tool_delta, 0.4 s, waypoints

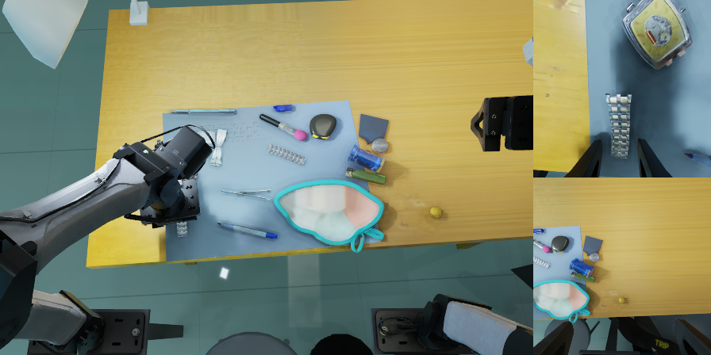R 350 543 275, -3 89 46, 100 1 3, 92. L -159 812 211, 0 100 1, 98 0 20, 34. Camera 839, 1 94 33, 100 -1 0

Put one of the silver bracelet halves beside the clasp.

R500500500 L499500511502498500501
